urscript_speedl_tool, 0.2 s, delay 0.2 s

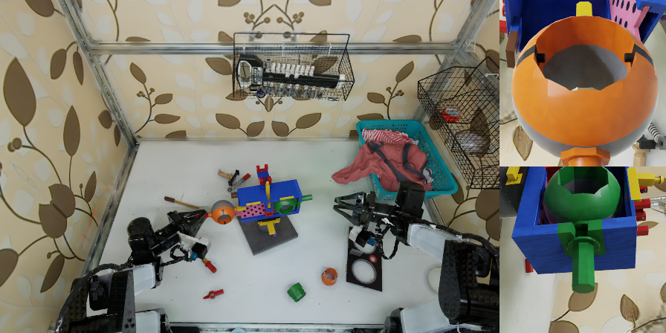R 246 721 442, -94 10 33, -5 -98 17, 31. L -148 740 422, 75 11 65, 3 98 -21, 10. Camera 893, -1 78 63, 100 2 0

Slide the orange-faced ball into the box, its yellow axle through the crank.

speedl(in_tool([0.004, -0.001, 0.001, 0.00, 0.00, 0.00]), a=5) # right
rq_move(169) # right
speedl(in_tool([-0.001, 0.003, 0.001, 0.00, 0.00, 0.00]), a=5) # left
rq_move(255) # left
